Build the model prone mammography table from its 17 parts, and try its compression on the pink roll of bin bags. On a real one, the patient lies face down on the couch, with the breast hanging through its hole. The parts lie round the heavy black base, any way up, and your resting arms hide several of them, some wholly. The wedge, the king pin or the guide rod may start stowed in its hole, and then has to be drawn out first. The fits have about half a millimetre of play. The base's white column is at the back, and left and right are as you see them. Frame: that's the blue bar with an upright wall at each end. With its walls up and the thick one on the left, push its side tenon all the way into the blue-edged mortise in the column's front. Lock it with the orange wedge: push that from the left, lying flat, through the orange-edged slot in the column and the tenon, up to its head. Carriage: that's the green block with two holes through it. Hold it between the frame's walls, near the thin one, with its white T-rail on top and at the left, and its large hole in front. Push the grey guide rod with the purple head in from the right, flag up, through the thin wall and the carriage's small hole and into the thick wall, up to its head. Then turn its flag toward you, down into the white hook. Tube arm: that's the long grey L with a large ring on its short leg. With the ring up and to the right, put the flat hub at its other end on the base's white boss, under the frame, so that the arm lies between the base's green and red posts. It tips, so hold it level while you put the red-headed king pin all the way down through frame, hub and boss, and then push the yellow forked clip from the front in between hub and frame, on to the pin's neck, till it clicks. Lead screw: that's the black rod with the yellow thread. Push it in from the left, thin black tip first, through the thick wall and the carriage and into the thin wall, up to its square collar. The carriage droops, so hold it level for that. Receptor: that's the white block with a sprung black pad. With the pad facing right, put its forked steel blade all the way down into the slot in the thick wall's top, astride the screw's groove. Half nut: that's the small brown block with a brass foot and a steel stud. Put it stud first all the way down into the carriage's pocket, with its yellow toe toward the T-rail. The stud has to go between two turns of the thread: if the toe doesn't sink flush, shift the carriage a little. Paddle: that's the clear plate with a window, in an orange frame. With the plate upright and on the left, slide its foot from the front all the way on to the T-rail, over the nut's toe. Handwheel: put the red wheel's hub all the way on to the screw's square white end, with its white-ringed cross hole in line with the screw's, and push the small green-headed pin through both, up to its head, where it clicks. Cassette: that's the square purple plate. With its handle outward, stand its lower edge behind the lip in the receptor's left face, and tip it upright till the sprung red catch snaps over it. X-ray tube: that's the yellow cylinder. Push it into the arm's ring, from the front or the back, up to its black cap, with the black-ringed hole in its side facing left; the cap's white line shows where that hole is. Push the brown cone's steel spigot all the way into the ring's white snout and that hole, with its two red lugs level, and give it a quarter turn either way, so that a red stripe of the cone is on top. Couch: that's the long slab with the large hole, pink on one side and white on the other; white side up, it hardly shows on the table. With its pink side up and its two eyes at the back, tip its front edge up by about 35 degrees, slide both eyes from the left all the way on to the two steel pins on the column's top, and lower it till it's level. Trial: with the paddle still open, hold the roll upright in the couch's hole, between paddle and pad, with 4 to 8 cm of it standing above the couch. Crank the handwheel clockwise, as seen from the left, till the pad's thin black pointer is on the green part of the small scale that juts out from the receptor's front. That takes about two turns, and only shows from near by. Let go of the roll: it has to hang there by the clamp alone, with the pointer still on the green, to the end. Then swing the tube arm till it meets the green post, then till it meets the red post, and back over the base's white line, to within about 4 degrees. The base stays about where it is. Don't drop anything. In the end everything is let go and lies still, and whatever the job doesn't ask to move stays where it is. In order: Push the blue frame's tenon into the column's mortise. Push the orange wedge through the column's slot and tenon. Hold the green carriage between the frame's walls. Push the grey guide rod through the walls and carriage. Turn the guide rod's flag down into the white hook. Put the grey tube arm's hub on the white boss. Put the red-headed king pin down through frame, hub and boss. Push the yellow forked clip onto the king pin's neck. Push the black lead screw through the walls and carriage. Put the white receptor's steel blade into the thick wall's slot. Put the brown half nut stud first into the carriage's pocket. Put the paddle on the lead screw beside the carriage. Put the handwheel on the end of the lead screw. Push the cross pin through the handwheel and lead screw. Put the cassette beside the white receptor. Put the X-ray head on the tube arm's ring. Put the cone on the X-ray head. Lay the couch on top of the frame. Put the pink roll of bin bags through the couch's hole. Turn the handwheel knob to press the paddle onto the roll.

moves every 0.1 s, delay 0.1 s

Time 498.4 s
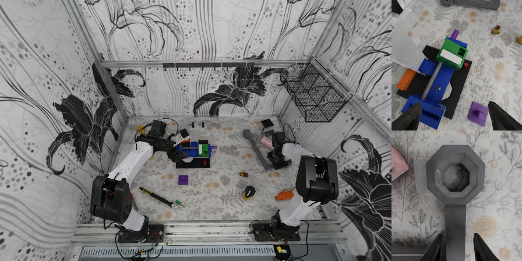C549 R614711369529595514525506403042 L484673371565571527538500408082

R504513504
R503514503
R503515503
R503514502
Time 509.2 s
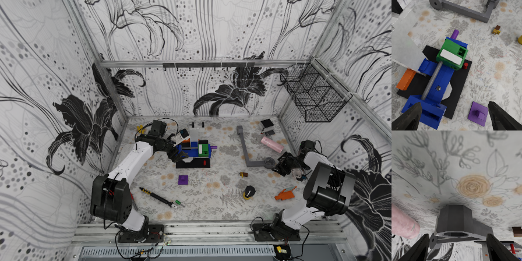C549 R611706367472588538432509428074 L484673371565571527538500408082

R493498505503499503500
R494498504502499503500
R496498503
R498499502
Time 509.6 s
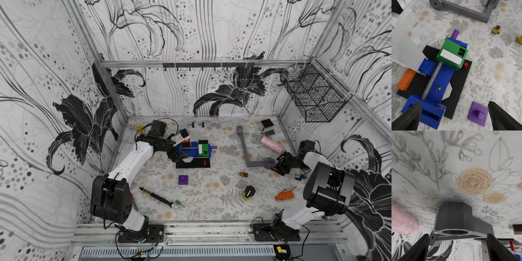C549 R610706368470587540432509427074 L484673371565571527538500408082

hold
hold
hold
hold
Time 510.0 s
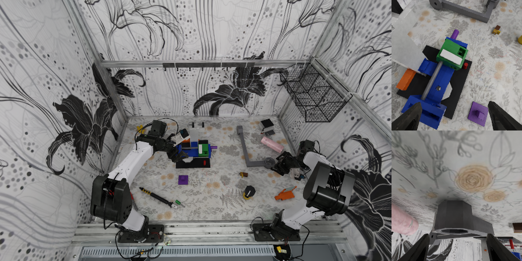C549 R609706368468586540432509427074 L484673371565571527538500408082

R497506507
R495512512
R495513513
R498512511
R500510509
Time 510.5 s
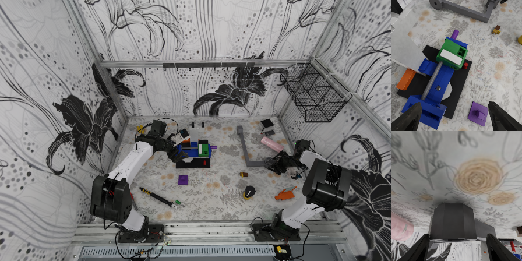C549 R607709371467586539433507426074 L484673371565571527538500408082

R500511508
R499511505
R500511503
R500510502
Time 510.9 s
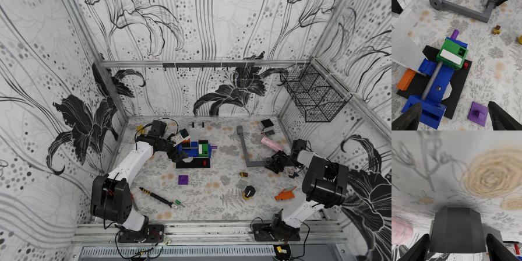C549 R606712373467585540433508427074 L484674371565571527538500408082

R501511502
R500511502
R501508501
R502506499
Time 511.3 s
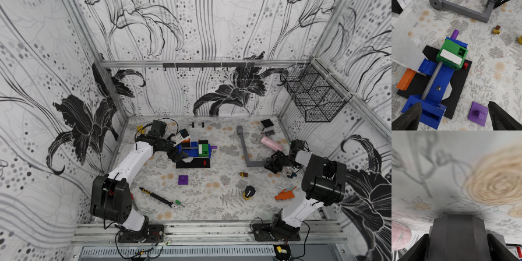C549 R605714375467585540432508427074 L484674371565571527538500408082

R502504498499501498460
R502504497499501498460
R501503497499501499460
R502503497499501499460
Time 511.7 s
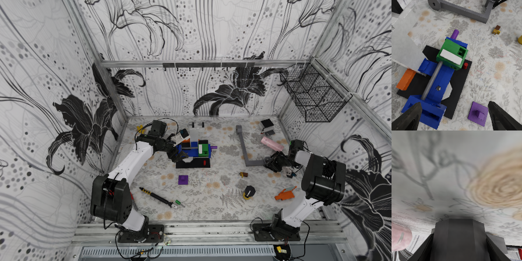C549 R605715375468585541432509427059 L484674371565571527538500408082

R502503497499501499460
R501503497
R501502497
R501503497
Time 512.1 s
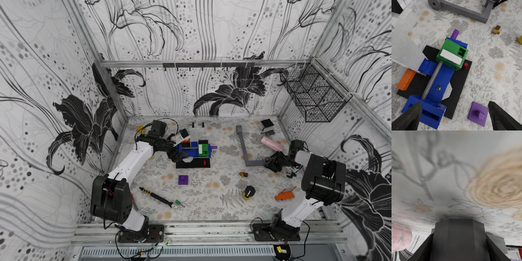C549 R605715375468585541432509427059 L484674371565571527538500408082

R501502497
R501502497
R501502497
R501502497
R501503497
R501502497
R501503497
R501503497
R501503497
R501503497
R501489499500499499490 L513507501502504496500
R501476501502499499490 L525515501503509492500
R501468502507493497490 L536521498503513488500
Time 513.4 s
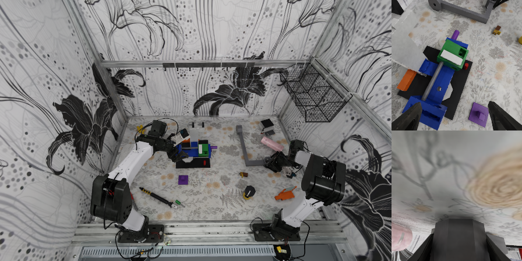C549 R605715375468585541432509428059 L485674372566570527537501407082

R501460504513487495490 L542522495504515485500
R501459507519482494490 L542516493505515484500
R501458511524479494490 L540510492506515483500
R500458513526478494490 L514502500502505489500
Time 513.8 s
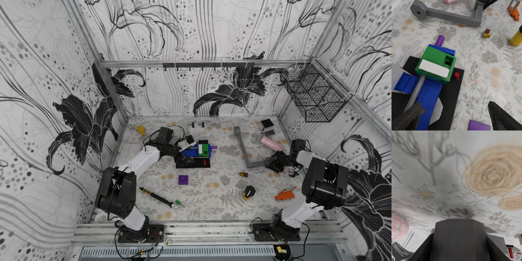C549 R605710373469586541439515422059 L495683370576562519525498403082

R498459512527478494490 L488499506497495495500
R496466511522482496460 L483495507496493498500
R496466511524482496460 L473497505492489501500
R497465512525481495460 L468497501489487503500
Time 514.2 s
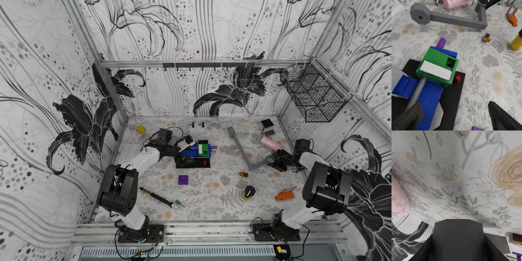C549 R605705373467582547454530416057 L493685372578559520528496404082

R497462511528480493490 L459496500487483504500
R497458512530479492490 L454494500487480505500
R497457512531479491490 L456493498487480506500
R497458512531478491490 L457495496486480506500
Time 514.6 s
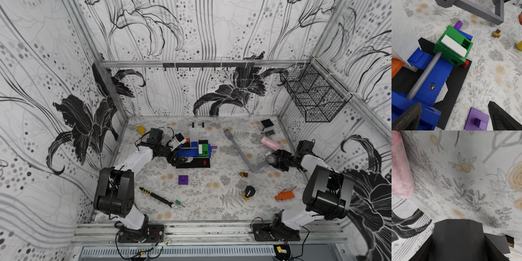C549 R605702373465577554470545416057 L481686372572564525544484412082

R497459511531478490490 L458498494486480507483
R496459510531478489490 L458500492485480507483
R495459509531479488490 L459501490485480507479
R495459509531480488490 L459501490486479507488
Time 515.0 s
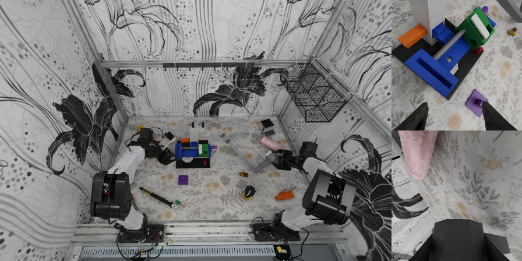C549 R605697374462570561490562422057 L467687371563572528562475426063

R495460509531480487490 L460502488486479507482
R496461509531481486490 L461503487486479507488
R495462510531481485490 L462504486486479507486
R494463511530481484490 L462505485486479507492
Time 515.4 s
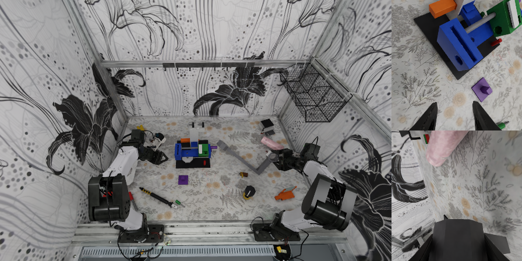C549 R605693374461563567510575435057 L455689369552580529578470445041

R494464512530481483490 L463505483486479507500
R493468510529481481490 L463505482486479508500
R491473509528482479490 L464505480485478508500
R489479507527482477490 L465506479485478508500
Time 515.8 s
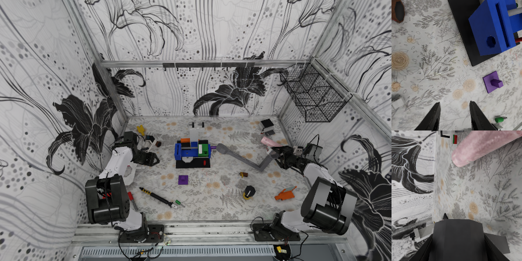C549 R605688377461554575527584453057 L444692365541587527589468467035

R487484508526482475490 L465505477485478508500
R486488509525482472490 L465504475486478508500
R483492510524482469490 L466503473485478508500
R479496510523482467490 L467503471485478508500
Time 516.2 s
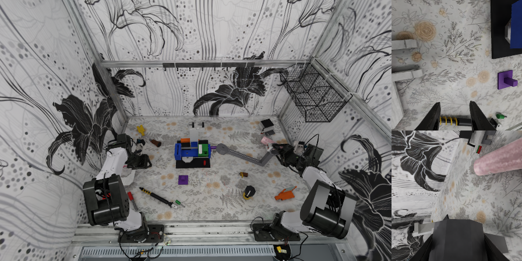C549 R605683379462544581538587470057 L435694360532592523595470489035

R471500513521483465490 L469504468485478508500
R464505516518484465490 L469503467484478508500
R458510519512486469490 L470503464484478508500
R459518519505490474490 L472504462483479508500
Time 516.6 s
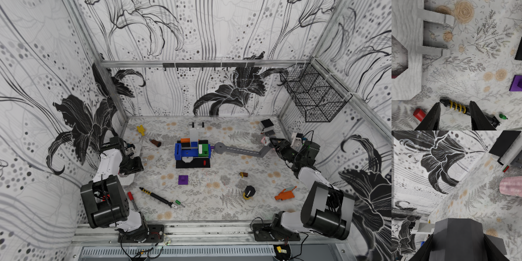C549 R601675385462531587553584493057 L424696354521596517596477513035

R473528511500494478490 L473504460483479508500
R486535504497496480490 L475505458483479508500
R496537498496497480490 L478507457483479508500
R497538496495497481490 L482507459484481507500
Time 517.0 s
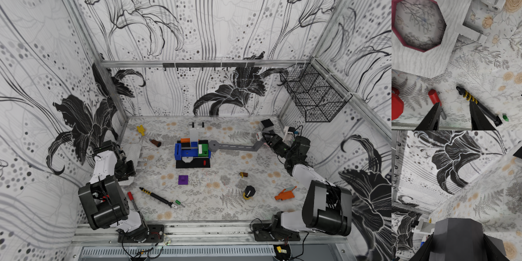C549 R592670391459525588558581504057 L415698345512599506591487539035

R497539496494497481490 L486506464486485506500
R497539496494497481490 L491509472489489505500
R497539496494497481490 L495511479492493504500
R497538496495497481490 L498512484494496503500
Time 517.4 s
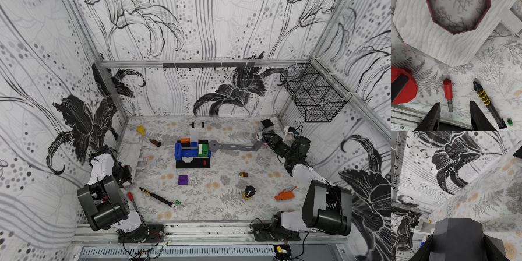C549 R592670391459525588558581504057 L411701337508600497585495553035

R497538496495497480490 L497510488496497503500
R497538496495497480490 L497509490497498503500
R497538496495497481490 L497509490497498502500
R497538496495497481490 L498509491497498502500
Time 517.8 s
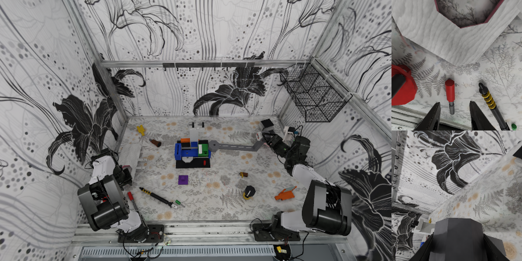C549 R592670391459525588558581504057 L411704335507600495584497555035

R497538496494497481490 L498510491496498502500
R497539495494497481490 L498507491496499502500
R497539495494497481490 L498505491496499502500
R497538496495497480490 L499504492496499501500
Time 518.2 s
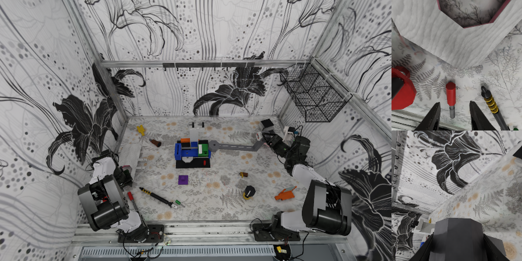C549 R592670391459525588558581504057 L410706335506600496583497556035

R497537496495497480490 L499504491496499501500
R497537496495497480490 L500503491496499501500
R497538496495497481490 L500503490495499501500
R497537496495497480490 L500502492496499501500
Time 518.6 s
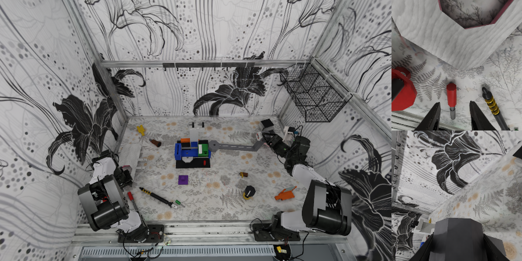C549 R592670391459525588558581504057 L410706335506600495583498556035

R497538496495497480490 L500501494497500500500
R497538496495497481490 L501501494
R497538496495497480490 L501501496
R497538496495497481490 L501501497
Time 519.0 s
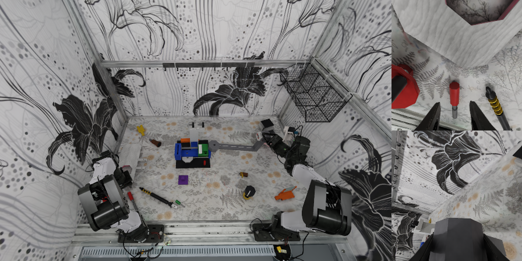C549 R592670391459525588558581504057 L410706333505600494583500556035

R497538495494497481490
R496539495494497481490
R496538496494497481490
R497538496495497480490
R500500500500500500490
hold
R499502500
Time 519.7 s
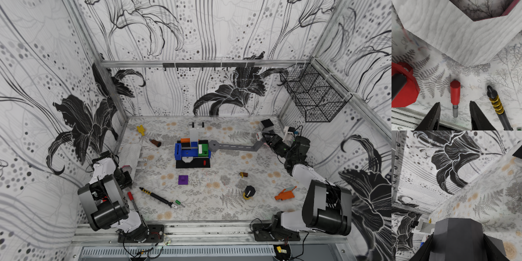C549 R592670391459526588558582503057 L410707333505600492582500557035

hold
R499499500502499497490
R499499501502499497490
R499498501502498497490
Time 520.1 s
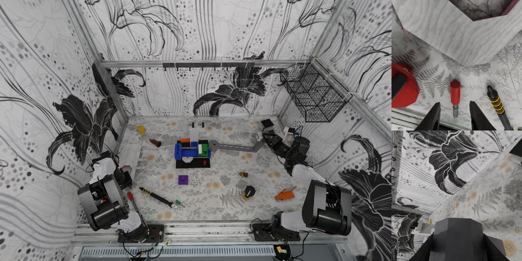C549 R592671391460527588556583501057 L410707333505600492583500556035

R498498501502498497490
R495494493502498497490 L500485501499499500500
R491490485502498497490 L501470501
R491491485502498497490 L500470502
R487486483502496496490 L500492501
R484484483501494496490 L503516496
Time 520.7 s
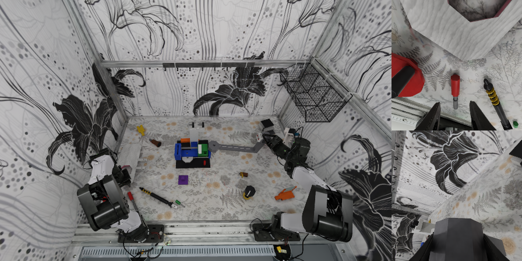C549 R591670389461526588558581501057 L410702333506599491583500556035

R479478481500492494490 L503518497
R475473480501489492490 L500510502502499503500
R470467479502485489490 L496500509504499504500
R466465478502483487490 L496498508503499503500
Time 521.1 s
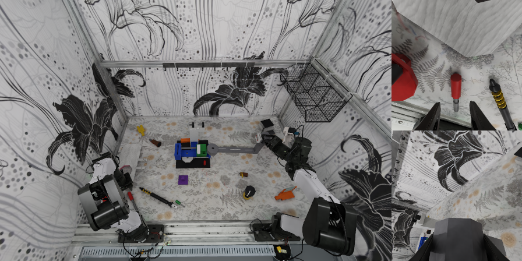C549 R587664385460529587564577504057 L411706330507599489583500556035

R472472481501485490490 L497498506503499503500
R469474480502485488490 L497498505502499503500
R467476481502485486490 L497498505502499502500
R462475480504484482490 L498498503
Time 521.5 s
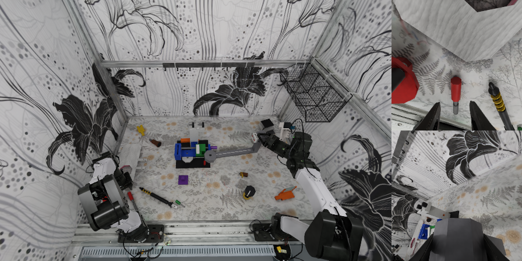C549 R579657381453533582572568515057 L411707331506599490582501557035

R462477479505484480490 L499498502
R469470482509487481490 L499498502
R472462485512488481490 L499498502
R473460486514489482490 L500498501
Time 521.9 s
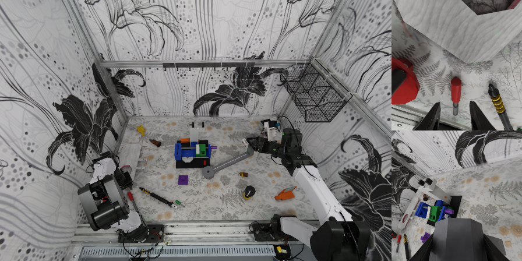C549 R565656375445545571581551529057 L410707331505599490582501558035

R474462486514489482490 L500498501
R476464485514490483490 L500498501
R478465484514490484490
R488467490513494490490
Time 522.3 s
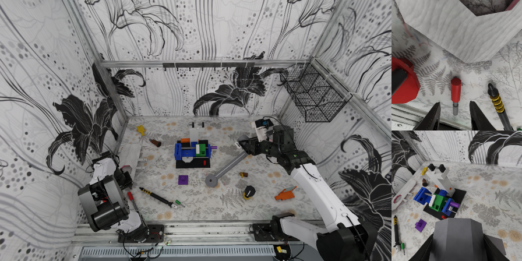C549 R554652370445552565583531546057 L410706332505599491582501558035

R491468491513495491490
R492467491512496493490
R489465490513494493490
R495469493511497495490
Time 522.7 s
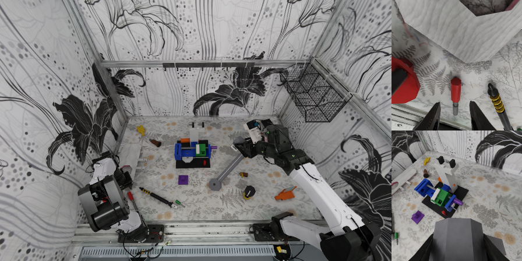C549 R548650367445555563581517556057 L410706332505599491582501558035

R498473494510498496490
R500475494509498496490
R500475493509498496490
R500477493508498496490
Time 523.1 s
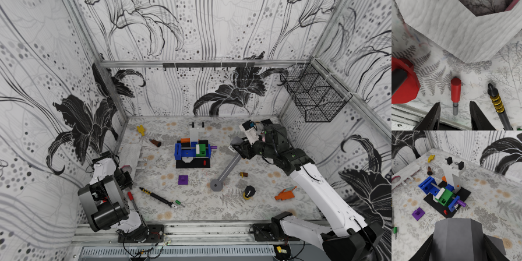C549 R545647364444555562578510562057 L410706332505599491582501558035

R500478493508499496490
R501479493508499495490
R502480494507500496490
R505482496506501497490
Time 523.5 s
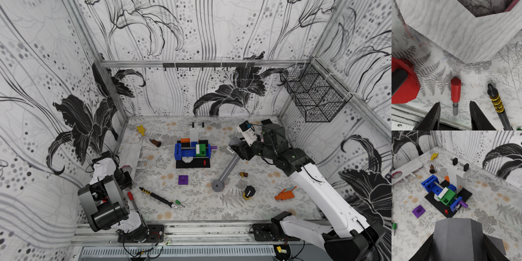C549 R542645362444556561575504566057 L410706332505599491582501558035

R507484498505502499490
R508484499505503500490
R508485499505503500490
R508485499505503500490
R508485500504503500490
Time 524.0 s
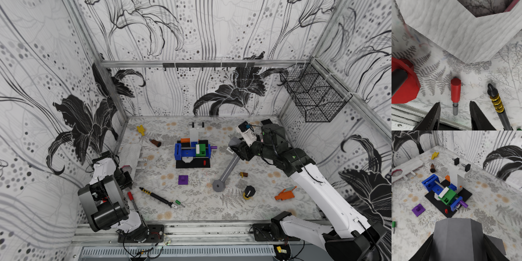C549 R542645362444556561574501567057 L410706332505599491582501558035

R506485500504503500490
R504487502503502501490
R501488502503501503490
R499489502503500504490
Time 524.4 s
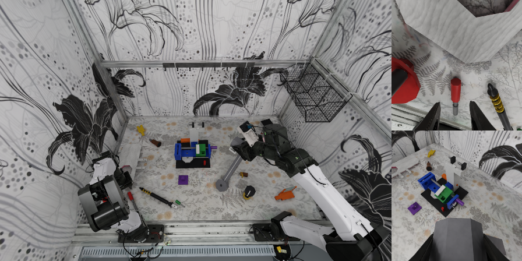C549 R544644361448557563576497565057 L410706332505599491582501558035

R496490501502500504490
R496491501502499504490
R496492502502499504490
R497494502501500503490
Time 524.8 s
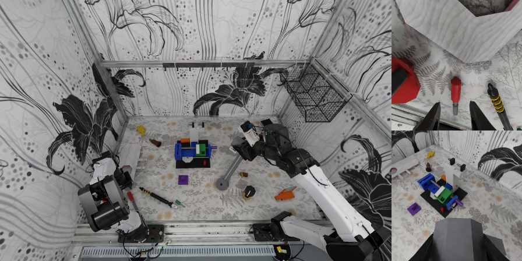C549 R545642361447556564576497565057 L410706332505599491582501558035

R497495501501500503490
R498497501
R499498500
R499500500
